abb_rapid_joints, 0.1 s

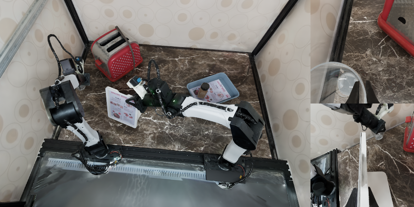R joints 62 99 69 4 -17 10, 199 173 210, 15 90 -42, 91 -29 -29, 14. L joints 26 97 55 -10 7 20, 384 479 77, 61 17 -77, 13 -99 -11, 8. Camera -169 32 897, 46 3 -89, 9 -100 1
T_ROB_R: MoveAbsJ [62.1,99.2,69.1,4.4,-16.5,10.4], vmax, fine, tool0;
T_ROB_R: g_MoveTo 14.1;
T_ROB_L: MoveAbsJ [26.4,97.4,55.2,-9.6,6.8,20.0], vmax, fine, tool0;
T_ROB_L: g_MoveTo 8.0;

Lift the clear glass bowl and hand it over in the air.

T_ROB_R: MoveAbsJ [62.2,100.3,64.2,9.5,-16.1,10.5], vmax, fine, tool0;
T_ROB_R: g_MoveTo 0.0;
T_ROB_L: MoveAbsJ [26.3,96.9,55.2,-9.8,6.1,19.8], vmax, fine, tool0;
T_ROB_L: g_MoveTo 0.0;
